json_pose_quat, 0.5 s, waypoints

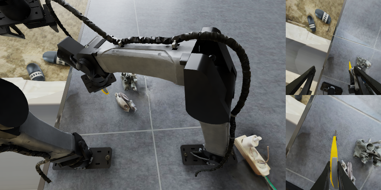R 262 177 104, 34 20 -92, 50 -87 0, 18. L 334 327 287, 37 14 -92, 34 -94 -1, 93. Camera -40 29 547, 49 -4 -87, -3 -100 2
{"right": {"position": [0.262, 0.177, 0.104], "rotation": [0.051, -0.946, -0.254, -0.196], "gripper": 0.018}, "left": {"position": [0.334, 0.327, 0.287], "rotation": [0.039, -0.964, -0.170, -0.200], "gripper": 0.093}}

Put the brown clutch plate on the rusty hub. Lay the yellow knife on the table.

{"right": {"position": [0.263, 0.252, 0.075], "rotation": [0.060, -0.926, -0.316, -0.196], "gripper": 0.000}, "left": {"position": [0.302, 0.368, 0.304], "rotation": [0.045, -0.954, -0.212, -0.208]}}
